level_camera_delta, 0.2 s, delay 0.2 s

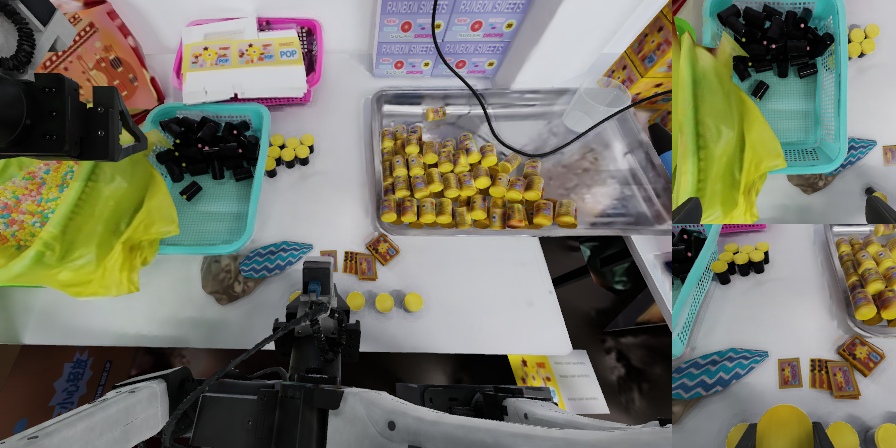R -28 426 102, 1 51 86, 100 2 -2, 31. L -273 250 230, 1 88 47, 100 0 -2, 94. Camera 554, -1 90 44, 100 2 0

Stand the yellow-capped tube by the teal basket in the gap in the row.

R503503500500500497494 L500500500500500500500
